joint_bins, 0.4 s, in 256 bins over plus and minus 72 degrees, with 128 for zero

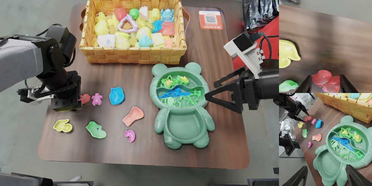R joints 21 68 43 -27 -39 -1, 233 -100 152, 20 76 -61, 64 -58 -50, 69. L joints -9 93 53 -50 1 -107, 256 271 30, -1 -1 -100, 99 13 -1, 49. Camera 39 81 573, 41 0 -91, -1 -100 0

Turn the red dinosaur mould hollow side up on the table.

128 130 120 148 119 113 217 128 117 130 123 135 138 120
